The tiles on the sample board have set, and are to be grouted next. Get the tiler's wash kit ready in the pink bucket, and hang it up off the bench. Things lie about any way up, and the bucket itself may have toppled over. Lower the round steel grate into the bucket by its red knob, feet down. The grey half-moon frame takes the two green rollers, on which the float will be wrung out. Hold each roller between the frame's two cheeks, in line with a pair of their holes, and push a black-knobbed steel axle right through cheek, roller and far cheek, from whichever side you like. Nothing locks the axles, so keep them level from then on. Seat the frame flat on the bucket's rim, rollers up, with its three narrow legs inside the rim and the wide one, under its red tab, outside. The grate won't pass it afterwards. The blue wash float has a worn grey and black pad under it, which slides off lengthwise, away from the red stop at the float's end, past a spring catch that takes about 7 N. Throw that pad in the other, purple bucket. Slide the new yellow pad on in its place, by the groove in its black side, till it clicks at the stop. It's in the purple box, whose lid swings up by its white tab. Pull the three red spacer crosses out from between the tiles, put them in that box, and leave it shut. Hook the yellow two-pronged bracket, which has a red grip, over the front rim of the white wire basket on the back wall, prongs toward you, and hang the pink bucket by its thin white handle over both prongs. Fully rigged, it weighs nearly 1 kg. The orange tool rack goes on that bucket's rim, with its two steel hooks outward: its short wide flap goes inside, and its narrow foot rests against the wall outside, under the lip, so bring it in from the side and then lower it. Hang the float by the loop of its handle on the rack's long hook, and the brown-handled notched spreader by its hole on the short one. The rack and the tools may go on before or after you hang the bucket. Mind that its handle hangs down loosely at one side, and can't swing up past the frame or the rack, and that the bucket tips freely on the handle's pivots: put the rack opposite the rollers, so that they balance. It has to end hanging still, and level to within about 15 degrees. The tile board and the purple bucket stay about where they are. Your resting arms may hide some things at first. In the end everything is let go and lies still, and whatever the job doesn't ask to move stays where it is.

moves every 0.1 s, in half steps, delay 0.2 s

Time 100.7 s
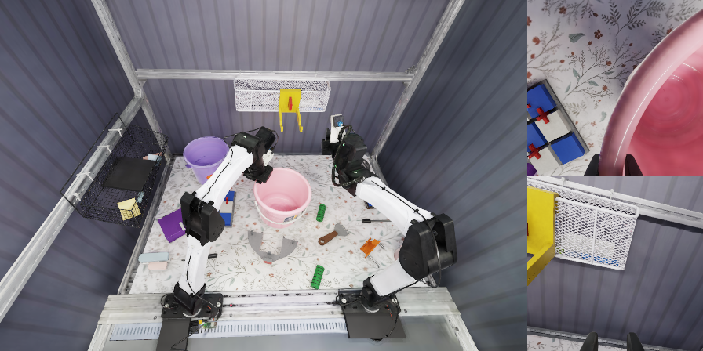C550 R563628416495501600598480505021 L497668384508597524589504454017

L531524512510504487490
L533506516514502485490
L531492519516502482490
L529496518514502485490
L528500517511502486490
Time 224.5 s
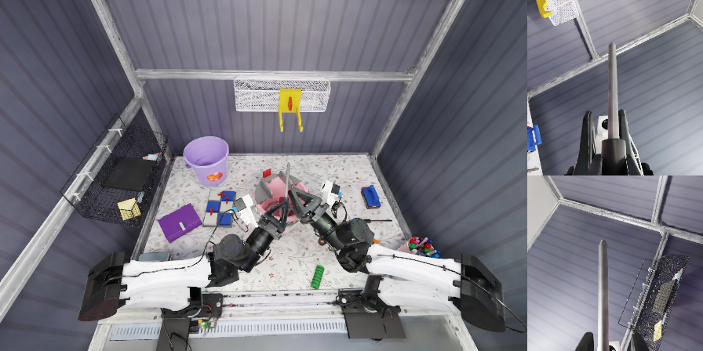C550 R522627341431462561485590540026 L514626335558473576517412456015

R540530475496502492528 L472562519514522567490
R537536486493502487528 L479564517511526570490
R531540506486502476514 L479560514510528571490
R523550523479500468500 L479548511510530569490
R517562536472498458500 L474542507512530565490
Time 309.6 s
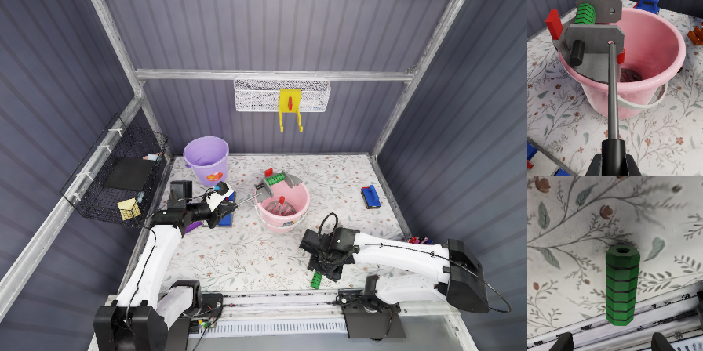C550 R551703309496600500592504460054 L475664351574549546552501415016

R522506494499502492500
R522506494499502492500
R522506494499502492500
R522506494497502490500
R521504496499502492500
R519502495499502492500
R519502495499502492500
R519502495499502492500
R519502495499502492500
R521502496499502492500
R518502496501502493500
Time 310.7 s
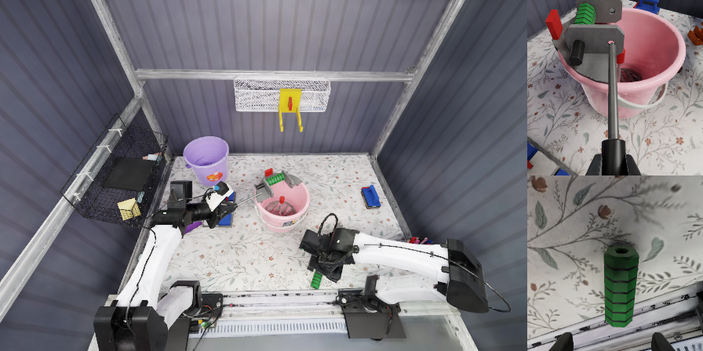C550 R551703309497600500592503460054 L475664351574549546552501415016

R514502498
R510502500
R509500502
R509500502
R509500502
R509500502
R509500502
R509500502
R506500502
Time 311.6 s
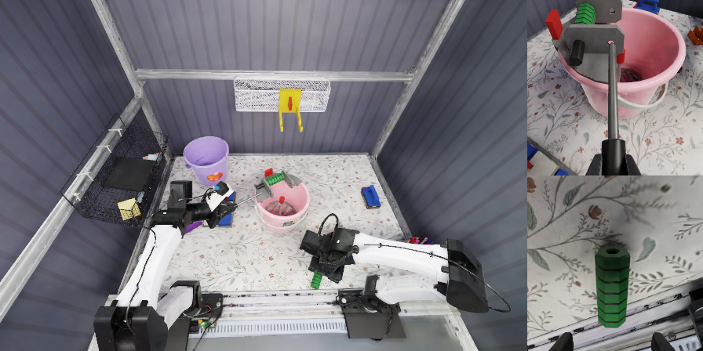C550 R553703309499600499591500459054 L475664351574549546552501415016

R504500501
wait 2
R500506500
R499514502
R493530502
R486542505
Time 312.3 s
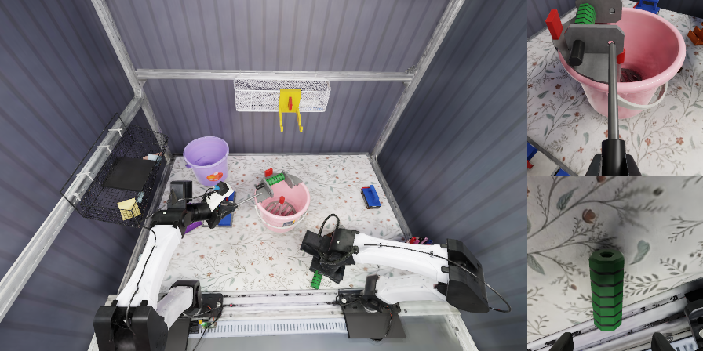C550 R554704308501600499591499459054 L475664351574549546552501415016

R483550505
R482548506
R479536507501498506500
R479530507502498507500
R481526505501498506500
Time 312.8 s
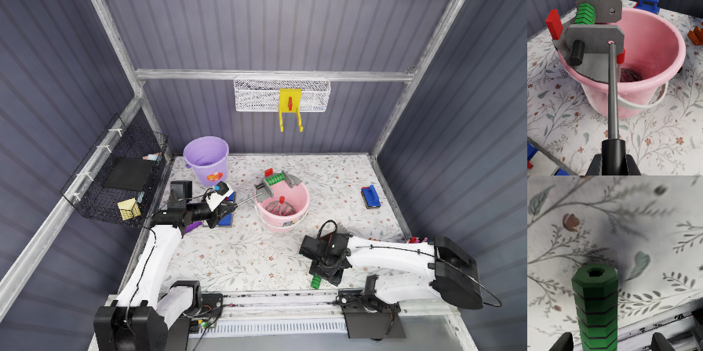C550 R555713308503600499591497458054 L475664351574549546552501415016

R485524503
R488518503
R488518503
R490520503
R492520501
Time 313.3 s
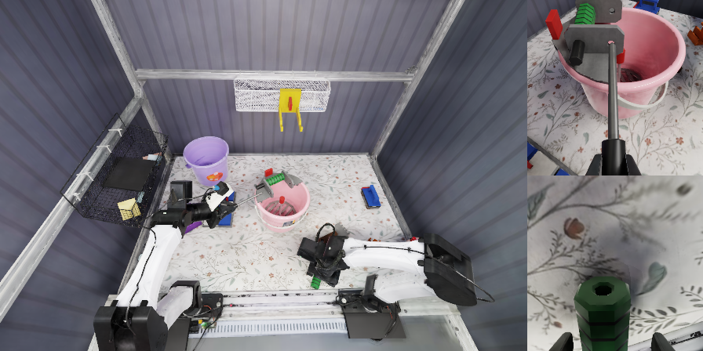C550 R553716309502600499591498458054 L475664351574549545552501415016

R492516501
R490512500
R492510501
R493508499
R493506499
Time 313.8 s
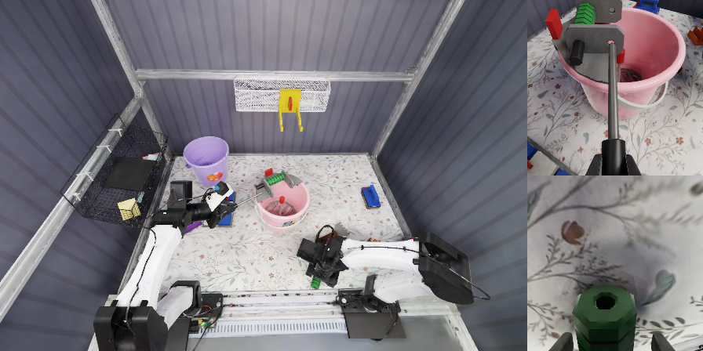C550 R553719309501600500591499458054 L475664351574549545552501415016

R493506499
R494506501
R496504499
R496504499
R494504498
R496504499
R496504499
R496504499
R494504498
R494504498
R496504499499498502460 L502514501
R496504499499498502460 L500526503
R493494499500498503466 L500534503
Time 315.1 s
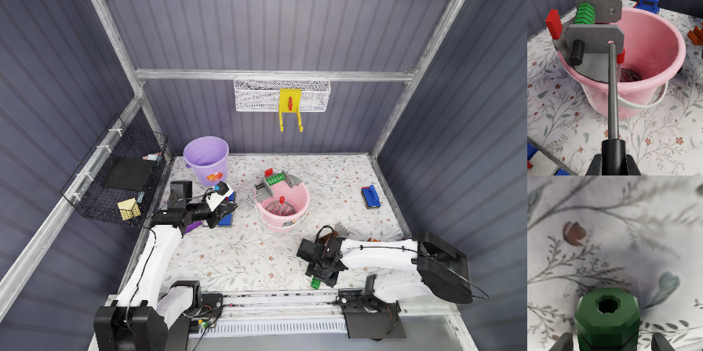C550 R553719309501600500591499458045 L475664351574549545552500415016

R492484501499498504471 L499530507
R492464501499498504471 L500514510507500501490
R492444501499498504471 L500502513509500502490
R483420509502500507490 L499492514510500500490
R483408515502502507490 L499492512507500501490
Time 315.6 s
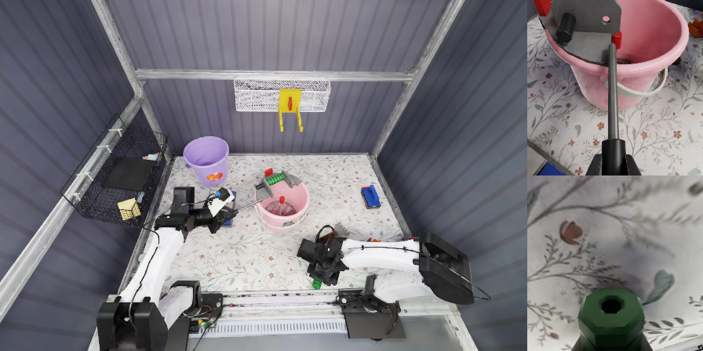C550 R553717309501600500591499458030 L475671350574551543552497415016

R491430511 L500494510507500501490
R494432518503504502490 L498496509
R494430523505506504490 L499496507
R485422532507506508490 L499496507
R479414542511508511490 L499496507
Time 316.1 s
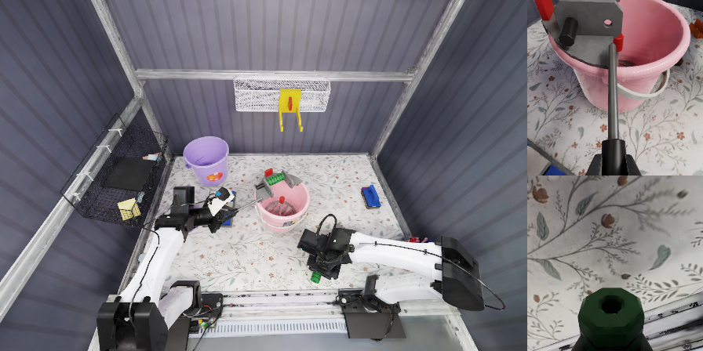C550 R550703312497600501590503456030 L475671350574550544552499414016

R481416544511508511490 L501494508
R481416546513508510490 L499494507
R478416551514510511490 L499494507
R477418556516510512490 L499494507
R476424557516510512490 L499494507
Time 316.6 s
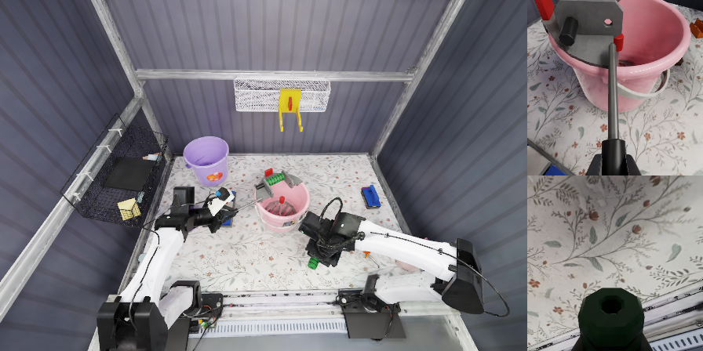C550 R546689319490599508586512450030 L475671350574550544552499414016

R473428560516512512490 L499494507
R469428565516512515490 L499496507
R466428570518514516490 L501496506
R462432574521516519490 L499498504
R460436578521516522490
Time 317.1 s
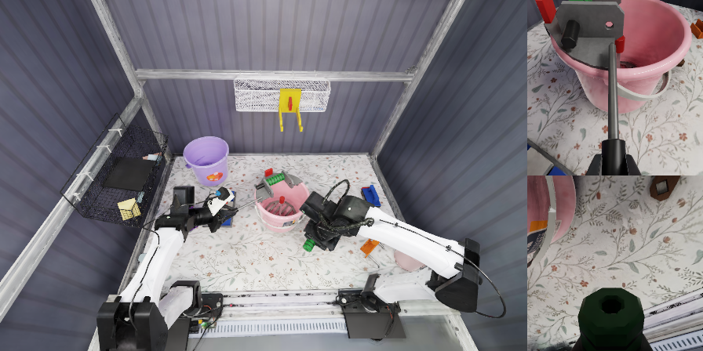C550 R541676329483597517580523445030 L475670351574549545552501414016

R457438581523518523490
R451440589526520525490
R446440595527520527490
R446444595526520528490
R445446599529522531490
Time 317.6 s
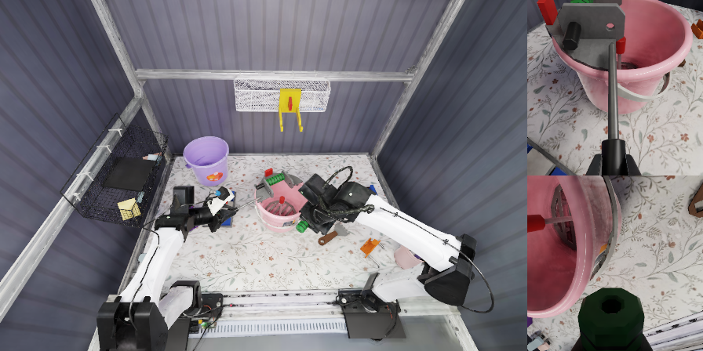C550 R536667341477593528572536440030 L475670351574549546552501414016

R443448602531522532490
R446452595529520531490
R445452596529520531490
R448454592529520531490
R451454589529518528490
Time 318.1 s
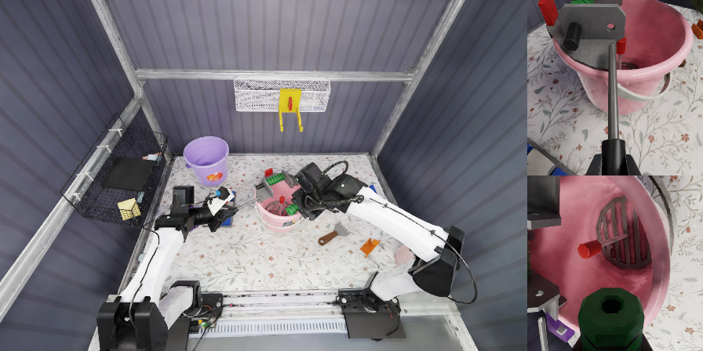C550 R528663356470586542558551437030 L475670351574549546552501414016

R460456570526514525490
R465458564523512523490
R469458559523512523490
R470464558521512519490
R472466555519510518490
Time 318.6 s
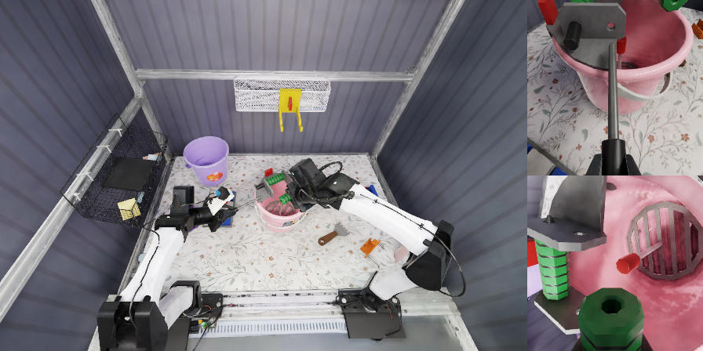C550 R523662365467579551549561437030 L475670351574549546552501414016

R473468550518510516490
R476466547518508516490
R476466547518508516490
R478466544516508515490
R483470538515506514490
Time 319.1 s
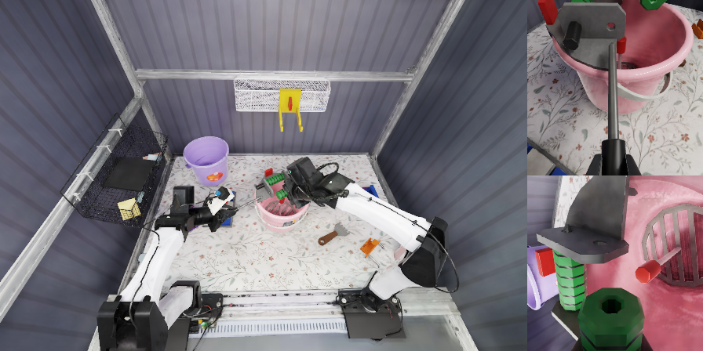C550 R521662369466577555544564437030 L475670351574549546552501414016

R487472530511504511490
R486470527513504510490
R487472526513504510490
R486472525513502510490
R486472525510502510490
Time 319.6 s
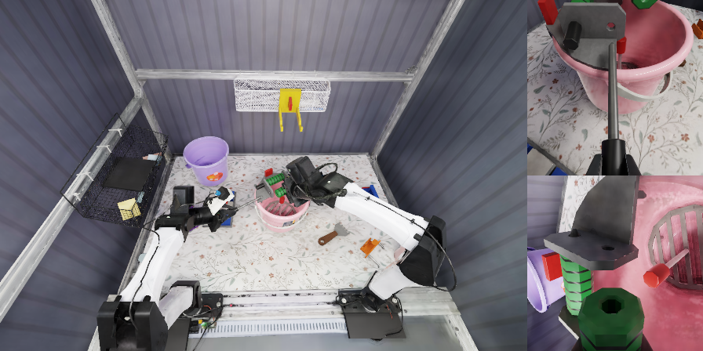C550 R521662370466575556542566437030 L475670351574549546552501414016

R487472523510502510490
R487472523510502510490
R487472523511502509490
R487472523511502509490
R487472523511502509490
R487472523510502510490
R487472523511502509490
R488474521511502509490
R488474521509502507490
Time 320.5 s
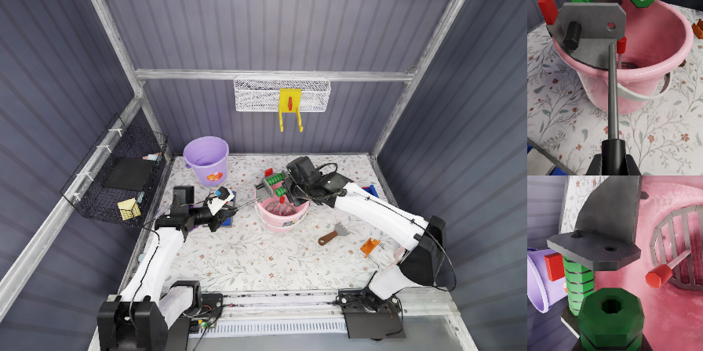C550 R520662371466575557542566438030 L475670351574549546552501414016

R488476519509502507490
R488476519508502509490
R488476519508502509490
R489476517508500509490
R489476517508500509490
R489476517509500507490
R489476517508500506490
R489478517508500506490
R490478515508500506490
R490478515508500506490
R490478515508500506490
R489476517508500506490
R490476515508500506490
R490478515508500506490
R492482514508500506490
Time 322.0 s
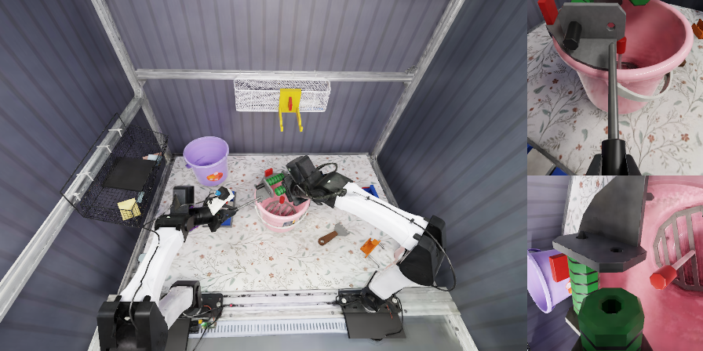C550 R520661372466574558541567438030 L475670351574549546552501414016

R492482514506500505490
R493482512506500505490
R493484512506500505490
R493484512506500505490
R493484512506500505490
R494484511506500505490
R494484511506500505490
R494486511505500504490
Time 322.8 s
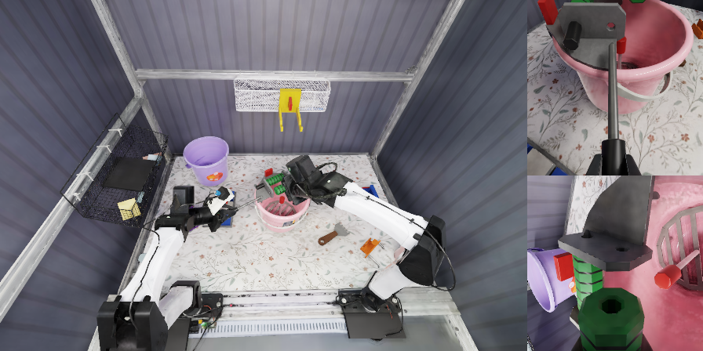C550 R520660372465573559540568439030 L475670351574549546552501414016

R495488509
R497488508
R495488509
R495488509
R495488509
R495488506
R495488506
R495488506
R495490506
R495490506
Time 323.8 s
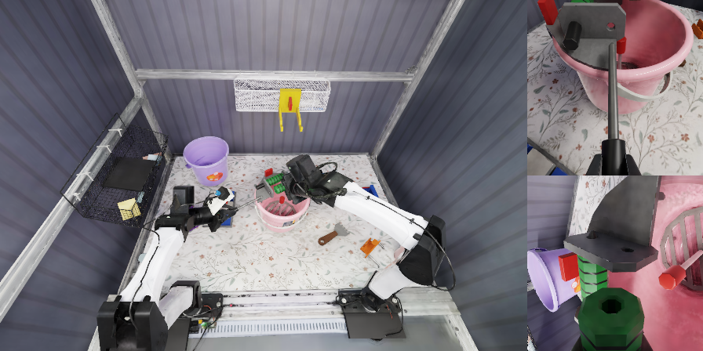C550 R519660373464572559539569439030 L475670351574549546552501414016

R496492505
R496492505
R496492505
R496492505
R496492505
R496492505
R496494505
R498496503
hold
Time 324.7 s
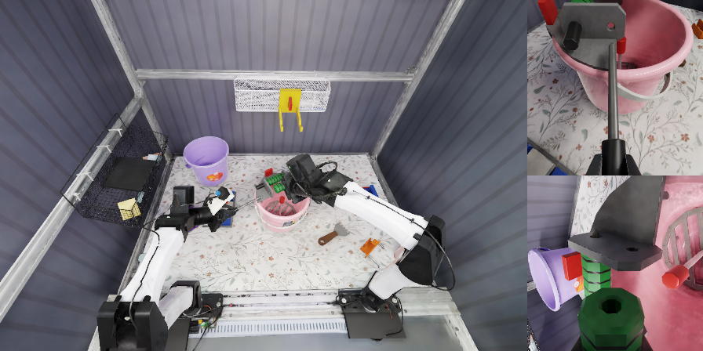C550 R519659373464572560539570440030 L475670351574549546552501414016

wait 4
R499502502 L503500502
R499502502500502500490 L506500505500502500490
R499504502 L508500509
R498504503500506500490 L509498512500504500490
L505494509
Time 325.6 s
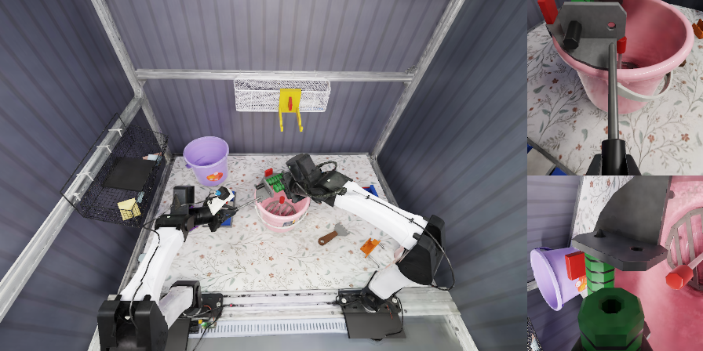C550 R519659374464571560539570440030 L475671352574550545552500414016

L506494505
L507494501
R498496496 L508496499
R500496497 L512496501
R500498497 L515496504
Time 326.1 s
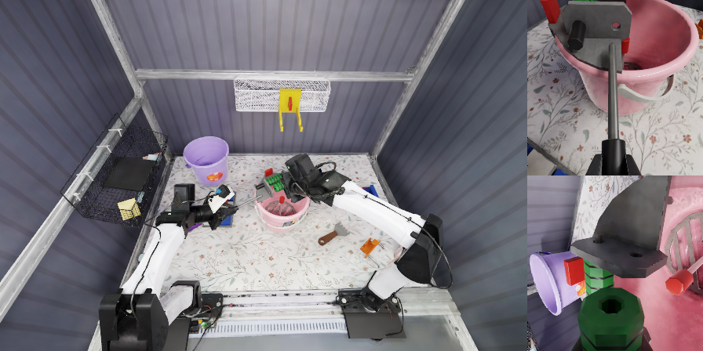C550 R519659374466571561538570440030 L475671353574550545552500414016

L518496506
L517498508
L515498510
L513498513
L512498514
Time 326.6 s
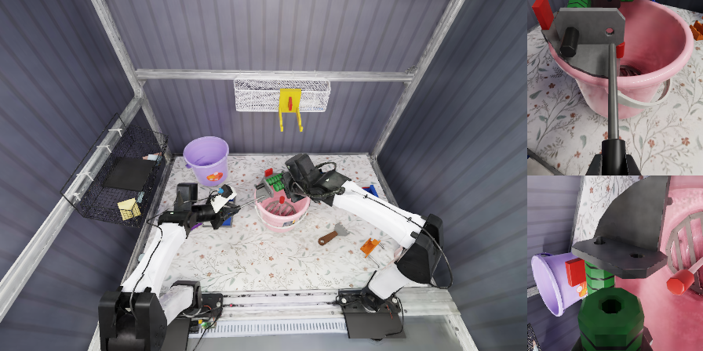C550 R519659375466571562537570439030 L478670353576549543549500413016

L512500514
L510498513500496503490
L507500513502496504490
L506500512502494504490
L503500510502494504490
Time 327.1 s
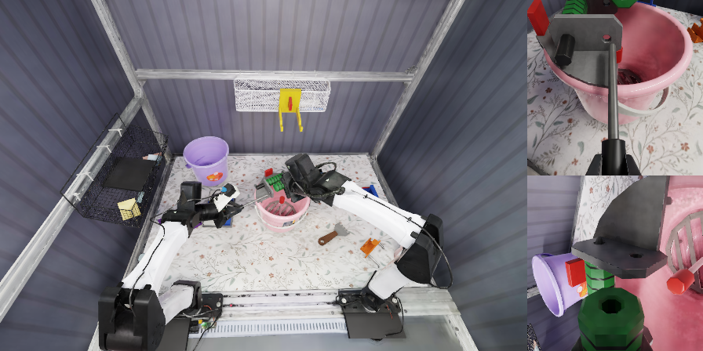C550 R519659375466571562536570439030 L480670354576549542549500413016

L501500508
L499500507
L501500506
L501500506
L501500506
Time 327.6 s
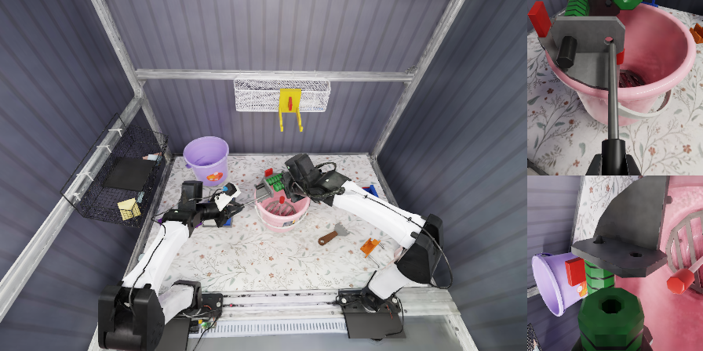C550 R519659374466571562536570439030 L480670355576549543549500413016

L501500506
L501500506
L501500506
hold
hold
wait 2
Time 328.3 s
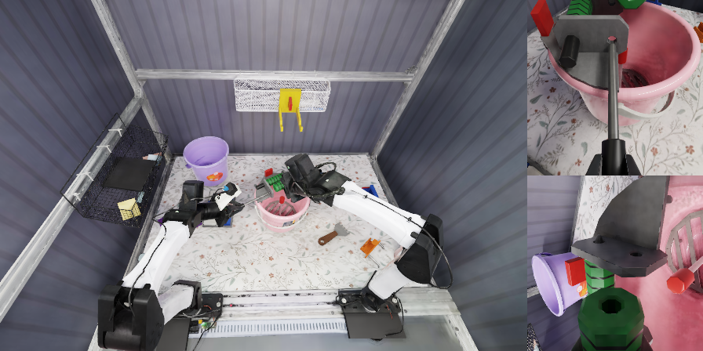C550 R519659374466571562536570439030 L480670356575550544551501414016

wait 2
R500502500
hold
R499508502
R496512505
R497518508
R495522509
R495524509
R497528510
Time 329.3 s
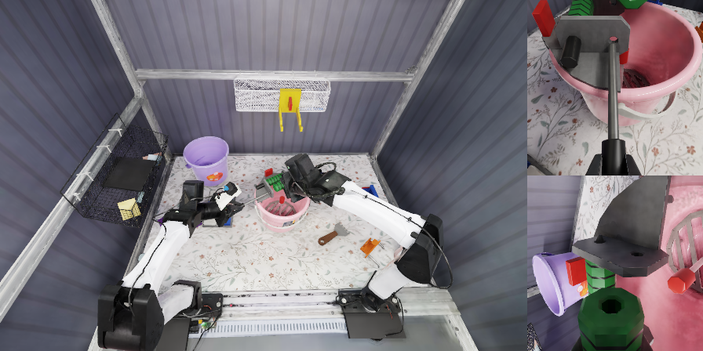C550 R519659375465571562536571439030 L480670356574550545551501414016

R497532513
R497532513
R496532512
R494528511
R495528509
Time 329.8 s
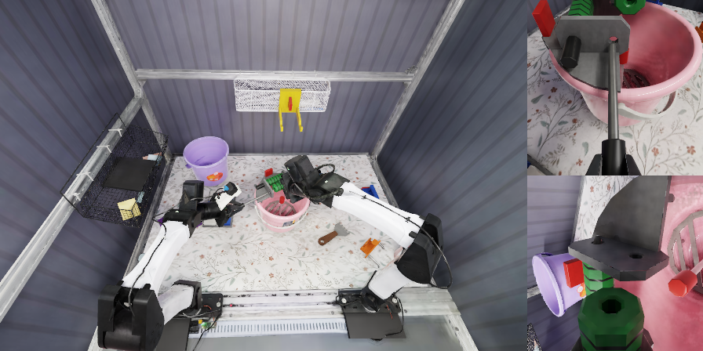C550 R518660375465570562536571440030 L480670356574550545551501414016

R498528509
R498530509
R497530508
R497530508
R497530508
R498530509
R497530508
R498530506
R498530506
R497530508
R497530508
R498530509
R498530509
R498532509
R500532510
R500532510
R500532510
R500532510
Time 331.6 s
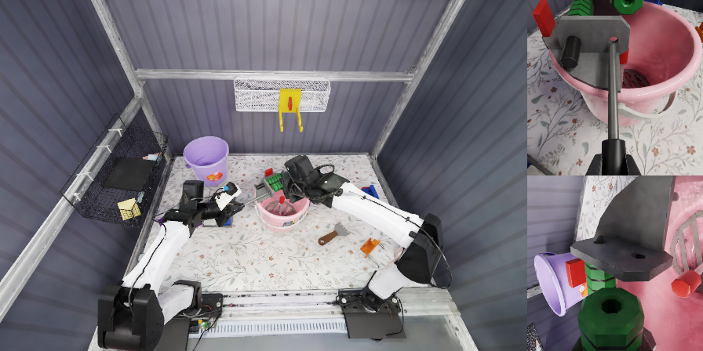C550 R518660375465569563535572440030 L480670356574550545551501414016

R501532508
R501532508
R501530508
R500528510
R500528510
R500528510
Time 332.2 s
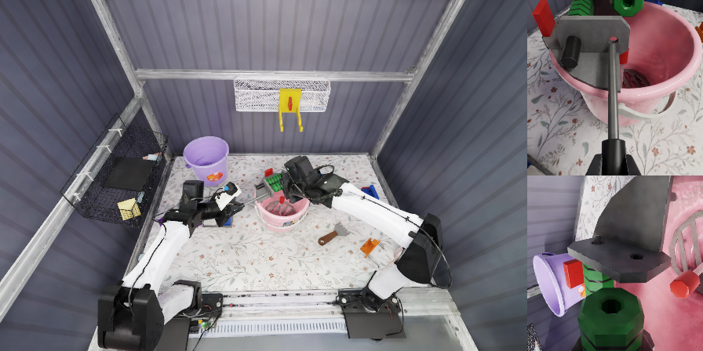C550 R518661375465569563535572440030 L480670356574550545551501414016

R500528510
R500528510
R500528510
R499526507
R499518504
R499506502
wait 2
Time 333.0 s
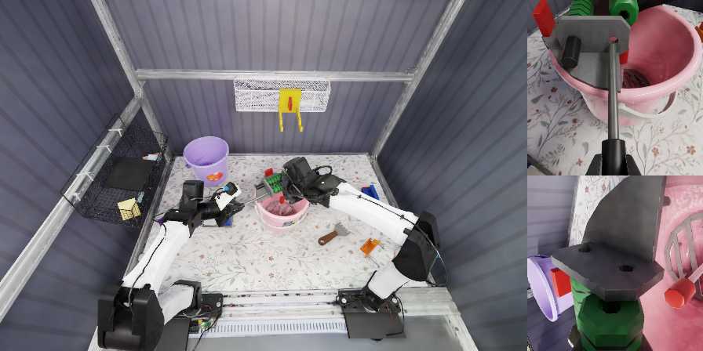C550 R518665376466571561537570439030 L480670356574550545551501414016

hold
R499502502
R500504503
R498512506
R497518508
R496516505
R496516505
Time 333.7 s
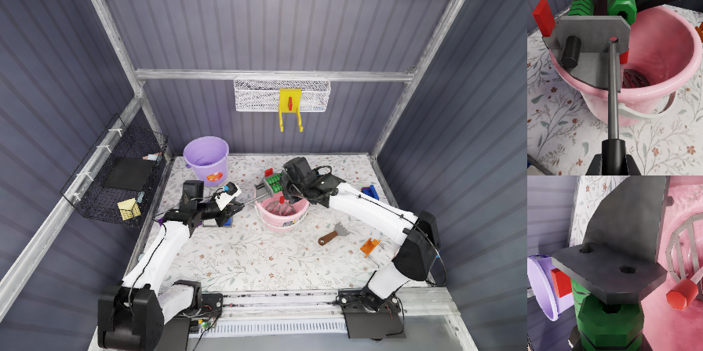C550 R518665377465571561537571440030 L480670356574550545551501414016

R496514505
R497512508
R497514508
R497514508
R496512505
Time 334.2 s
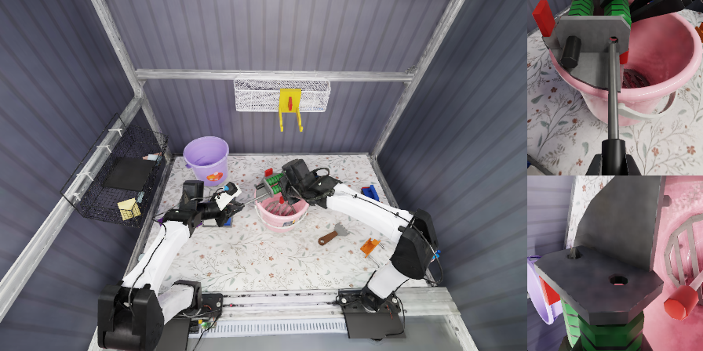C550 R517668378465571561537570439030 L480670356574550545551501414016

R496510505
R498506503
R499504502
hold
hold
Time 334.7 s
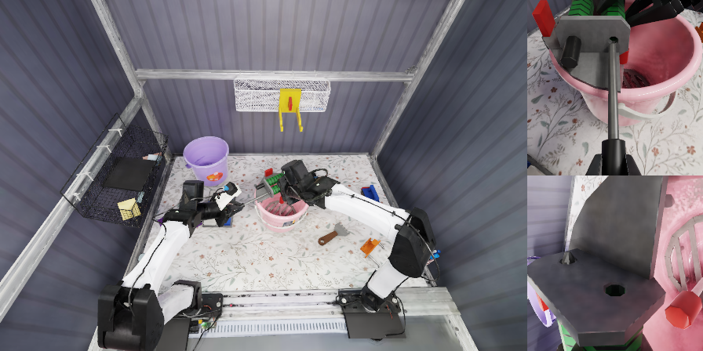C550 R516670379465571561537571439030 L480670356574550545551501414016

hold
hold
R500502500500500500509
hold
hold
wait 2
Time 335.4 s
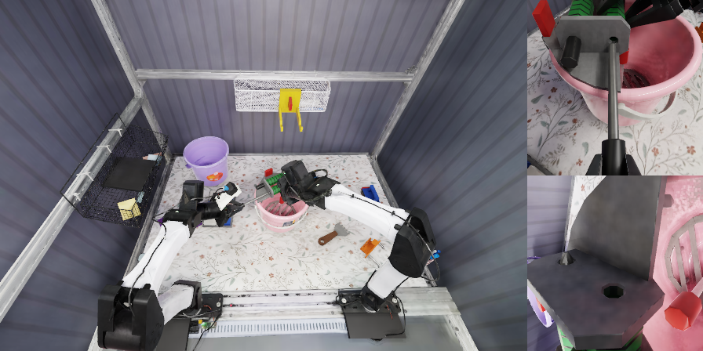C550 R516670379465571561537571440030 L480670356574550545551501414016

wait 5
L501500498498500499490
L503500500495500496490
L506500499492498497490
L508498499491498495490
L510500497489498494490
L508502499489496494490
L507504501489496494490
L508504503492496497490
L507504508
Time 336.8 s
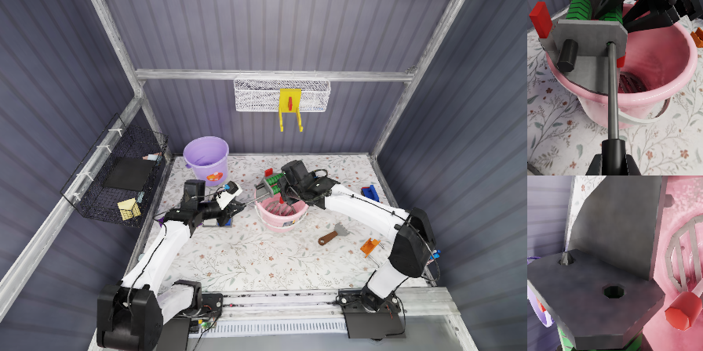C550 R516670379465571561537571440030 L482669355575549544552497414016

L507504511502500501490
L507504513505502504490
L506502515509504505490
L506502515509504505490
L505500514509504505490
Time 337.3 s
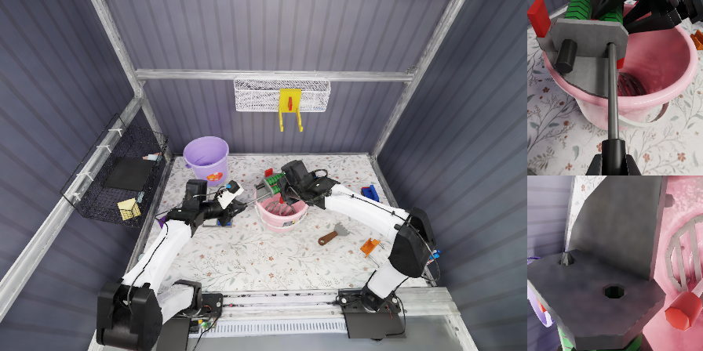C550 R516670379465571561537571440030 L483670356575550543552496415016

L506500512509504505490
L503500510508502503490
L501500508506502502490
L502500507
L501502506
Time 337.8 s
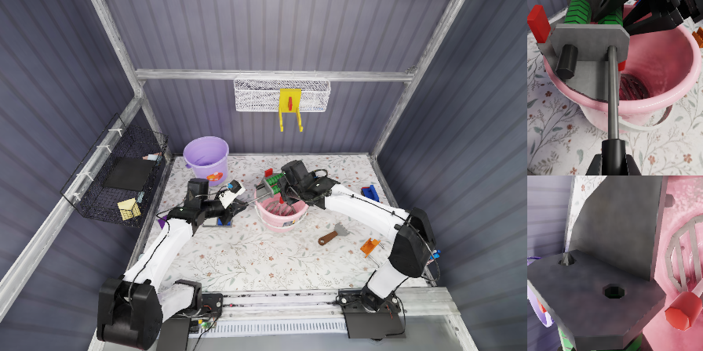C550 R516670379465571561537571440030 L484670357575549544551499414016

L501502506
L501502506
L502502507
L501502506
L501502506
L501500506
L501500506
L501500506
L501500506
L503500505
L503500505
L511500506
L515500510500498503490
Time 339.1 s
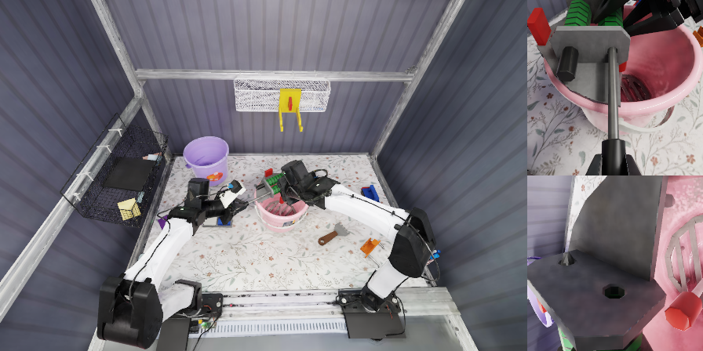C550 R516670379465571561537571440030 L484670358575549544550500413016

L525498514
L532498515
L535498517
L536498518
L538498520
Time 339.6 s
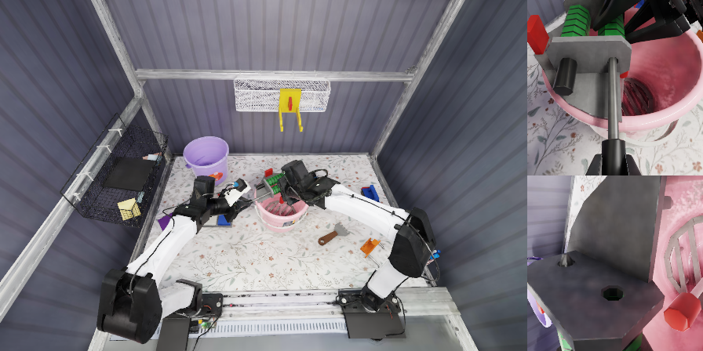C550 R517670379465571561537570439030 L488670360574550545550503413016

L538498520
L538498520
L538500520497498498490
L534500519
L532500517
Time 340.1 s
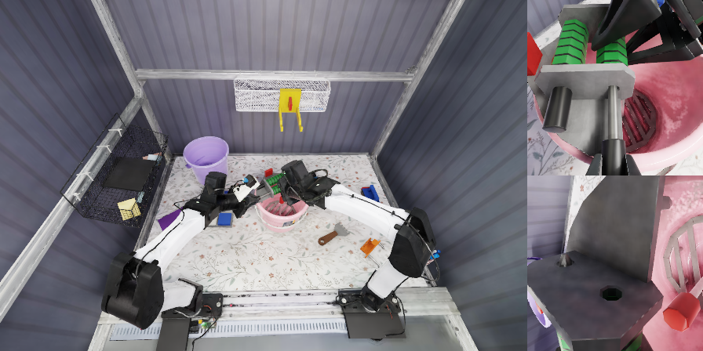C550 R517670379465571561537570439030 L495670364574550545550503413016

L520500510
L518500509
L517500508
L513500505
L513500505
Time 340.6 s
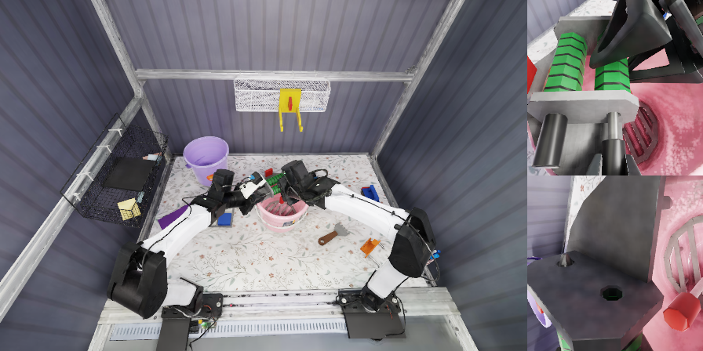C550 R517670379465571561537570439030 L500670367574550545550503414016

L515500507
L513500505
L515500507
L513502505
L513500505
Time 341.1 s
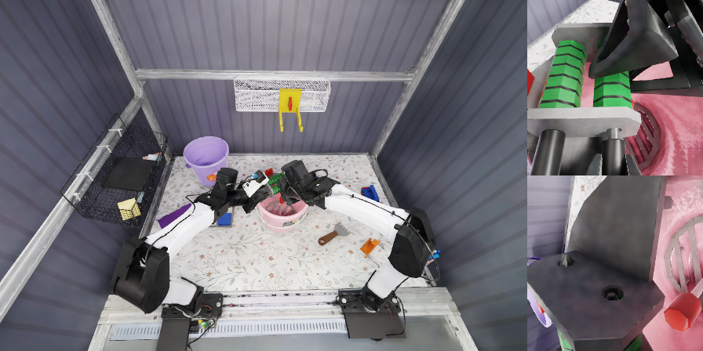C550 R517670379465571561537571439030 L502670369574550545550503414016

L512500504
L508500503
L506500502
L504502501
L504502501
